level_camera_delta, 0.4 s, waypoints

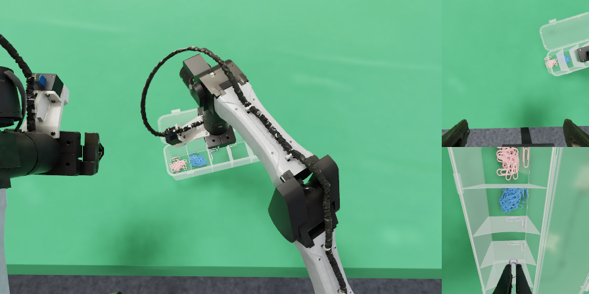R -12 674 346, -3 100 5, -25 -6 97, 7. L -254 479 226, 1 89 46, 100 0 -3, 93. Camera 779, 0 90 44, 100 0 0

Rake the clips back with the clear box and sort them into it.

R508538501495499496495 L500500500
